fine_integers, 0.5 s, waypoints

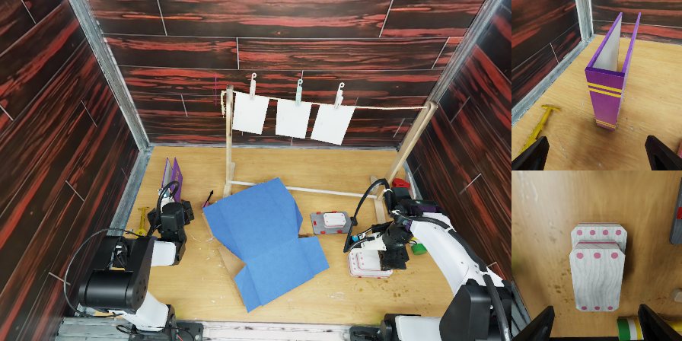R 215 -309 112, -1 0 -100, 100 -4 -1, 82. L 376 367 87, 82 41 -41, 42 -91 -7, 91. Camera -101 53 893, 63 2 -78, 3 -100 0
21491,-30925,11223,-22656,-21663,130,8227,37561,36651,8688,-23702,-4617,-15083,9121

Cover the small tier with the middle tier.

21588,-30414,6187,-22932,-21641,-30,8194,37562,36662,8697,-23696,-4623,-15086,9140
